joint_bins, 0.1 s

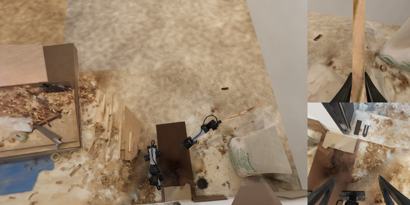R joints -14 78 101 -85 -7 -12, 277 -277 318, 49 1 -87, -1 -100 -1, 92. L joints 109 62 47 -16 17 8, -65 577 221, 2 87 -50, 100 0 3, 25. Camera 186 -283 2440, -31 11 -94, 33 94 0

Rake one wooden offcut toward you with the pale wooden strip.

128 128 128 128 128 128 255 128 128 129 128 129 128 0
